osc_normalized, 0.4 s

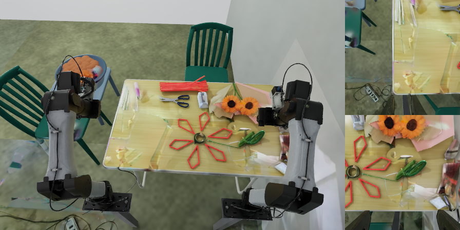R 280 -355 314, 46 -1 -89, 0 -100 0, 79. L 274 339 331, 48 -3 -87, -1 -100 2, 21. Camera -185 1 985, 57 3 -82, 5 -100 -1

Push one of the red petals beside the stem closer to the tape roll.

[-0.003, -0.002, -0.001, 0.004, 0.002, -0.003, -0.75, 0.000, 0.000, 0.000, 0.000, 0.000, 0.000, 0.53]
